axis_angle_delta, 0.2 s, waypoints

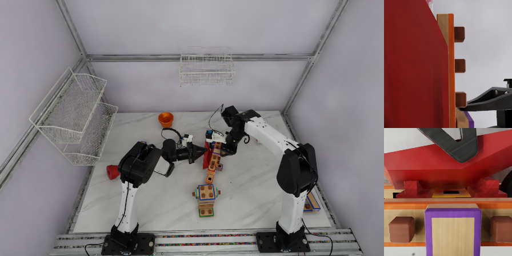R 350 -96 137, 1 27 -96, 95 -30 -8, 31. L 379 -15 111, 21 -98 -4, 7 -2 100, 3. Camera -127 62 878, 65 -1 -76, -2 -100 0

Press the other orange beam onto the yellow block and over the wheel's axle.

right position: -1.1 -1.0 -1.9; rotation: -0.67 0.74 -0.08 4.8; gripper: 0.0
left position: 0.0 0.1 -0.3; rotation: 0.58 0.81 0.07 0.8; gripper: 0.0
